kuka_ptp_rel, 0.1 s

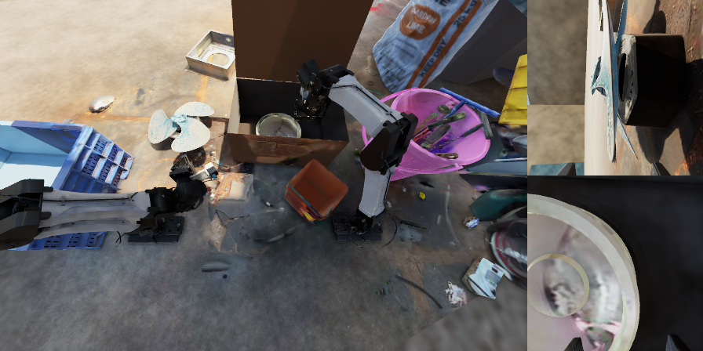R joints 29 123 120 -71 6 27, 423 -179 149, 27 4 -96, 3 -100 -3, 52. L joints -69 64 14 7 -76 42, 222 278 126, 97 18 -17, -15 -12 -98, 44. Camera -84 16 710, 39 -5 -92, -1 -100 5

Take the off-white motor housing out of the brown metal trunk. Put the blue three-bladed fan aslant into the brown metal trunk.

R: PTP_REL {A1 0.00, A2 0.06, A3 0.10, A4 -0.11, A5 0.05, A6 -0.02}
R: GRIP(51.8)
L: GRIP(44.4)
